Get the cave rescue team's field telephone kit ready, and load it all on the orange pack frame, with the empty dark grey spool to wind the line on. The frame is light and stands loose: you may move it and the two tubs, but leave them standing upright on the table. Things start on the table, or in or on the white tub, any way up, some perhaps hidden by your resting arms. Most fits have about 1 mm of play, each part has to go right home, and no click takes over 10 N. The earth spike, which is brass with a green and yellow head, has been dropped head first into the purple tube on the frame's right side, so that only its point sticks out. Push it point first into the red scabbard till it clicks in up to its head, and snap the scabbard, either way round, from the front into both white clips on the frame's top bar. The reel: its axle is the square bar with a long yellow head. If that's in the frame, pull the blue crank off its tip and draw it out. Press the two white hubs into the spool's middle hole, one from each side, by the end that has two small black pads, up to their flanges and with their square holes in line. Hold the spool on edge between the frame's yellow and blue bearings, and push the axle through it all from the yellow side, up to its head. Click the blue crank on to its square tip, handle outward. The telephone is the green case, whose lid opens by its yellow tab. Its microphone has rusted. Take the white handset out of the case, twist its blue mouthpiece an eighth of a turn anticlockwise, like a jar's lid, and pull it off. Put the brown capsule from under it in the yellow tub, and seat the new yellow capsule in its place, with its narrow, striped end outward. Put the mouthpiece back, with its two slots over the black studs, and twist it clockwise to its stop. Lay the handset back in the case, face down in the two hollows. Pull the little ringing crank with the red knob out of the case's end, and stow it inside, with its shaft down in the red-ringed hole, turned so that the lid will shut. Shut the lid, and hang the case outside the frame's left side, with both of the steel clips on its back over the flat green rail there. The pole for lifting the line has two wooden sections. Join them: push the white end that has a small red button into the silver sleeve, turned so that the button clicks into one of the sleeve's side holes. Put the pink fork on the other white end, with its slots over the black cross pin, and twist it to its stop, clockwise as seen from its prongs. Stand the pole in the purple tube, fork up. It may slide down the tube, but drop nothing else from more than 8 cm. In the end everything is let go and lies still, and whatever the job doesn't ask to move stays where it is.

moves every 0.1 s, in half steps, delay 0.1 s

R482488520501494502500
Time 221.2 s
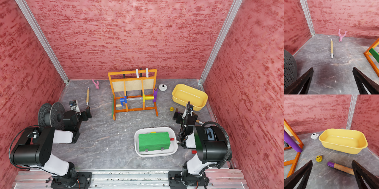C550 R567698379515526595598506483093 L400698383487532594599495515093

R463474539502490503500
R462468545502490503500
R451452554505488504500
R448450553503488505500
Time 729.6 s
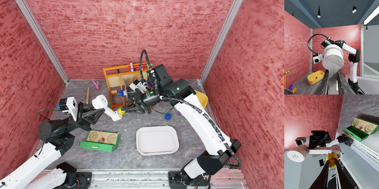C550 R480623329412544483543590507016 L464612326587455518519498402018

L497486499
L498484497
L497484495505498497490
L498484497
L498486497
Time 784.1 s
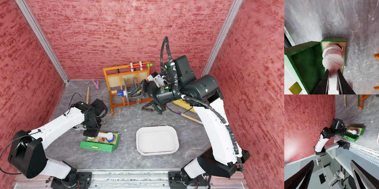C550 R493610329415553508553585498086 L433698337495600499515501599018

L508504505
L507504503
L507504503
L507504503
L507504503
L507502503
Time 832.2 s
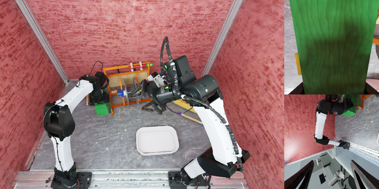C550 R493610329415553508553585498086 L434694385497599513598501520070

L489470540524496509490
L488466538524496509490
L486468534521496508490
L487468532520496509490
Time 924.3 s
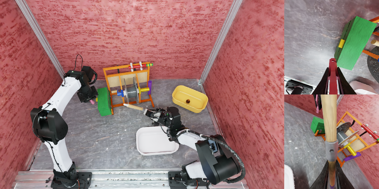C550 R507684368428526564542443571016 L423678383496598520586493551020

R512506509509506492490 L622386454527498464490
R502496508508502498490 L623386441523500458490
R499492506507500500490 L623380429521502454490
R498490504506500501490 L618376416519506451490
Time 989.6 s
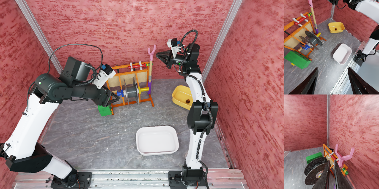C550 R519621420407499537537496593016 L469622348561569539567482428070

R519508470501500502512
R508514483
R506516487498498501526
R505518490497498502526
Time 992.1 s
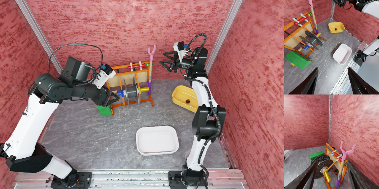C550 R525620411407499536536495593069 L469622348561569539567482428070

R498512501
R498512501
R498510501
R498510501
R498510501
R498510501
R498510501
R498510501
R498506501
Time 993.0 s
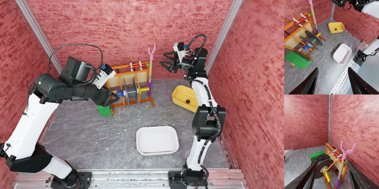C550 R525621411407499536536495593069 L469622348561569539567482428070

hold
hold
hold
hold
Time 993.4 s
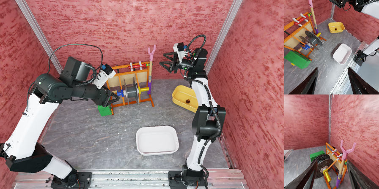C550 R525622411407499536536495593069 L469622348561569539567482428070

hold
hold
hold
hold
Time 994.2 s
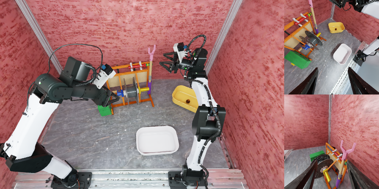C550 R525621411407499536536495593069 L469622348561569539567482428070

done
